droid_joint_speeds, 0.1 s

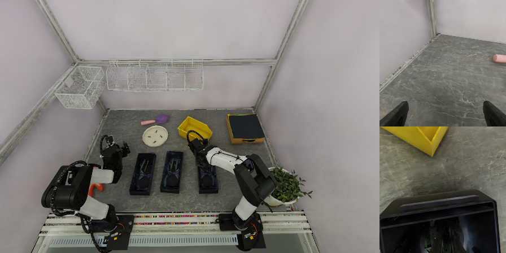R joints 36 95 55 -35 21 36, 302 -162 40, 40 -15 -91, -8 -99 13, 9. L joints -1 89 20 50 -24 -7, 378 361 96, 87 38 -31, 39 -92 -3, 92. Camera -121 -68 877, 63 0 -78, -1 -100 -1

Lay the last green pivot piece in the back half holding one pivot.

[0.04, 0.02, 0.02, -0.03, 0.03, 0.01, 0.96, 0.00, 0.00, 0.00, 0.00, 0.00, 0.00, 0.00]
